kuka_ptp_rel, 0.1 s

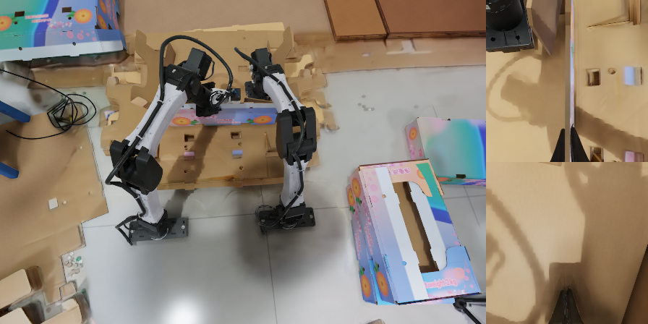R joints 8 117 97 -48 0 0, 477 -158 110, 37 7 -93, 15 -99 -2, 0. L joints -27 107 108 -71 18 64, 351 -11 228, 16 -43 -89, -98 4 -19, 3. Camera -151 -29 1017, 36 -6 -93, -8 -100 3

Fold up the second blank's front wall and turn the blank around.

L: PTP_REL {A1 0.02, A2 0.04, A3 0.05, A4 0.00, A5 0.00, A6 0.02}
L: GRIP(0.0)
